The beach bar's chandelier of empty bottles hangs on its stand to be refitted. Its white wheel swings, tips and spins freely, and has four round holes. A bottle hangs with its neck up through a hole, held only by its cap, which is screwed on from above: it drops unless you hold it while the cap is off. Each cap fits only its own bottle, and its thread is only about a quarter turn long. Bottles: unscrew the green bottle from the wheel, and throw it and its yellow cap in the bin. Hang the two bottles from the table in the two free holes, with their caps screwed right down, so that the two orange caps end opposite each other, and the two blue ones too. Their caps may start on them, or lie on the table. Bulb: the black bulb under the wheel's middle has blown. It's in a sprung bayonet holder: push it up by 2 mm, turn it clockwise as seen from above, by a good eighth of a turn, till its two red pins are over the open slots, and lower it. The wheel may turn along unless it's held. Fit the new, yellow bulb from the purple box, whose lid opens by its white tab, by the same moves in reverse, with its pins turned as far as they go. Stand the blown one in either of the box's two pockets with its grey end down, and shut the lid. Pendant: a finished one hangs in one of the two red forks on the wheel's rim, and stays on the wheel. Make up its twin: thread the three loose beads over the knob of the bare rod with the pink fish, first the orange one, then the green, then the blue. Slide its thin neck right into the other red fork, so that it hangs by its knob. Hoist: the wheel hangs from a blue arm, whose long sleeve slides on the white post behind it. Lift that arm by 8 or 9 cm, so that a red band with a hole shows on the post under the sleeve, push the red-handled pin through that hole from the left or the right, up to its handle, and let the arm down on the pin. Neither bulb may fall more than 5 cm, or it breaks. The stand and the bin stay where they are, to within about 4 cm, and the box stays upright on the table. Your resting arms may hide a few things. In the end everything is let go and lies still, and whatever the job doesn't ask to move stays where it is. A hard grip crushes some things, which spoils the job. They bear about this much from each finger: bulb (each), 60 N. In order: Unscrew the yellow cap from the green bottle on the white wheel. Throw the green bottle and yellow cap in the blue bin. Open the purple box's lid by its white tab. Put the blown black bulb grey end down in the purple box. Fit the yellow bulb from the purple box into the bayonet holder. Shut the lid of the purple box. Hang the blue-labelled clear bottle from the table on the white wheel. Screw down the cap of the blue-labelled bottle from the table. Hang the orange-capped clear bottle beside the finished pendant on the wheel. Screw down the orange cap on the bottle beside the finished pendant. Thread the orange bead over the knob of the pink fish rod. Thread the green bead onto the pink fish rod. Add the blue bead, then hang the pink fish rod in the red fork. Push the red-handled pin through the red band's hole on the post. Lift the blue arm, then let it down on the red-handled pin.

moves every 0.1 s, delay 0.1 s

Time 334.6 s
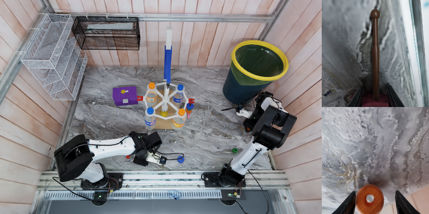C560 R630734351510599488579499562053 L481735304511599496471500404031

R496505494499502501460 L496506498500500501469
R496504495499502501460 L496505499500500501469
R497502497499501500464 L498502500500500500489
R498502498500501500467 L499502500500500500494
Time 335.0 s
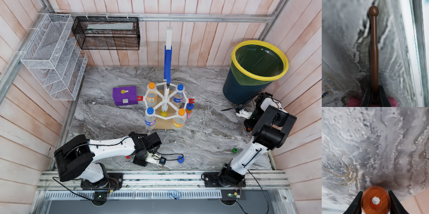C560 R630735350510599487580500561033 L481736304510599496471499404007

R498502498500500501467 L499502500500500500494
R498502498499500501467 L499502500500500500494
R498502498 L499502500
R498502498 L499502500
R498502498 L499502500
R498502498 L499502500
R498502498 L499502500
R498502498 L499502500
R498502498 L499502500
R498501498 L499502500
R497487498 L499492500
R495472498 L499482500
R484463495502497504490 L500475499499499497494
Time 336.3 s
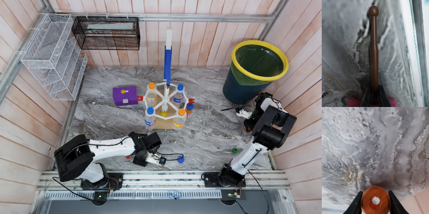C560 R629735350509599486580501560033 L480735304510599496471499404007

R475455498506495506490 L503469499498498493494
R468451500509494506490 L507467499497497490494
R460456499509492509490 L508472497496497489494
R454464496508491511490 L509477496495497488494
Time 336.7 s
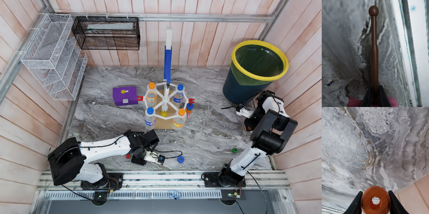C560 R624725348506599489579502561033 L480730304516599494473499404007

R452469492507491512490 L509480495495497488494
R464476495506493509490 L508484496496498490494
R464476496507493509490 L507487495496498490494
R462476496508493510490 L507488495496497490494
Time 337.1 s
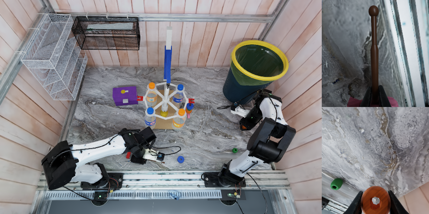C560 R612718346497600494575506566033 L482725303525596491476497403007

R455474493509491512490 L507487495495497488494
R464476496508493509490 L508488497497497489494
R463477495509493510490 L509488497497497488494
R459479494509493511490 L510488497496497488494
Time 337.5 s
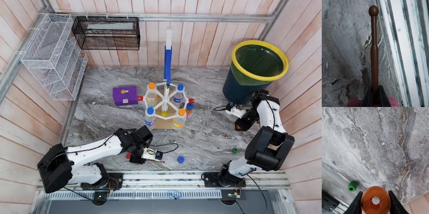C560 R602713344489599499570508571033 L482724302533594488478495403007

R453478492510492512490 L511486498496496486494
R463479495509493510490 L511487499497497488494
R462479495509494511490 L511487499497497488494
R459481494509494512490 L512487499496498487494
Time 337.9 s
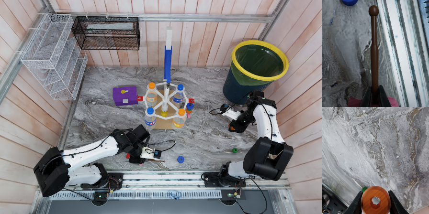C560 R592709341481598505564509576033 L484722301541590486480494402008

R451480491509493514490 L512487500496497485494
R462481494508495511490 L511488499497498487494
R462481494509495512490 L512487500497498487494
R459483492509495513490 L513486501497498486494
